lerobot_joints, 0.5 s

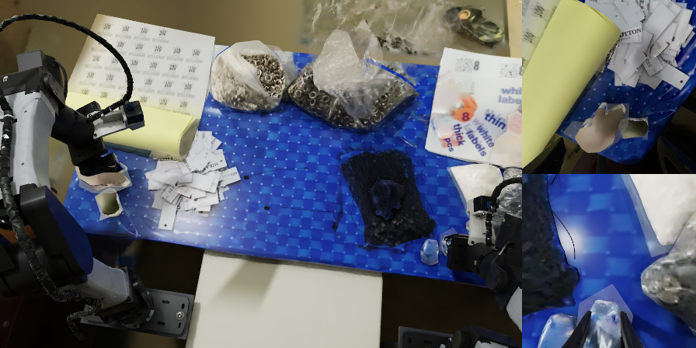R joints -9 62 16 -17 -11 -7, 224 -312 18, 48 12 -87, 5 -99 -12, 26. L joints 26 93 76 -72 15 86, 280 400 142, 13 -22 -97, -87 -50 0, 85. Camera -15 56 900, 35 6 -93, 14 -99 -1
{"right_j1.pos": -8.5, "right_j2.pos": 62.0, "right_j3.pos": 16.5, "right_j4.pos": -16.7, "right_j5.pos": -11.4, "right_j6.pos": -7.0, "right_grip.pos": 28, "left_j1.pos": 26.5, "left_j2.pos": 93.2, "left_j3.pos": 76.1, "left_j4.pos": -71.8, "left_j5.pos": 14.8, "left_j6.pos": 86.1, "left_grip.pos": 91}

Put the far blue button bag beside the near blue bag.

{"right_j1.pos": -8.5, "right_j2.pos": 62.2, "right_j3.pos": 17.3, "right_j4.pos": -16.5, "right_j5.pos": -10.0, "right_j6.pos": -7.4, "right_grip.pos": 49, "left_j1.pos": 26.5, "left_j2.pos": 93.2, "left_j3.pos": 76.1, "left_j4.pos": -71.8, "left_j5.pos": 14.8, "left_j6.pos": 86.1, "left_grip.pos": 91}
